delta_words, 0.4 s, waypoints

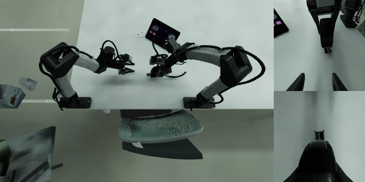R 135 779 399, -55 82 -14, -2 16 99, 43. L -27 773 423, 94 35 -1, 0 -3 -100, 48. Camera 856, 0 95 32, 100 0 0

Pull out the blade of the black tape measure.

R left 16 up 28 away 16 tipaway 5 cw 2 tipleft 4 close 43 L right 15 down 1 away 2 tipaway 1 ccw 1 tipright 1 close 1
